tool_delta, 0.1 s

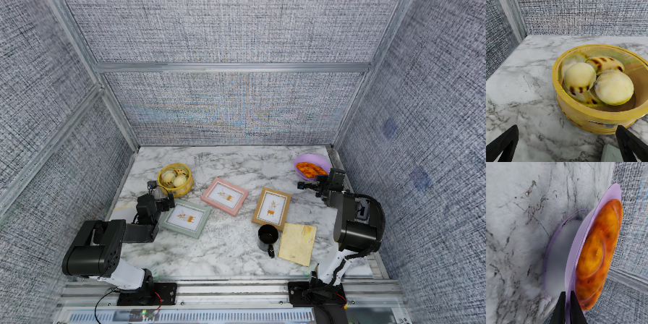R 354 824 583, 0 61 79, 0 -79 61, 6. L -381 816 504, -17 38 91, 99 6 16, 95. Camera 896, 0 76 65, 100 0 0

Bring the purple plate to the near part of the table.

R501552453495499499494 L500500500
